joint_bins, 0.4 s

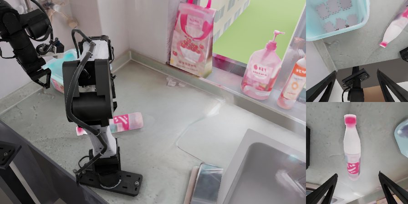R joints 19 77 60 -70 0 -97, 214 -156 99, 5 2 -100, 89 45 6, 91. L joints -36 83 82 -83 1 0, 209 75 177, 9 -7 -99, -59 -81 1, 91. Camera -395 -467 762, 69 17 -70, 23 -97 0

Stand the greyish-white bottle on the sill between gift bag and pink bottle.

128 128 127 128 128 128 255 128 128 128 128 128 128 253
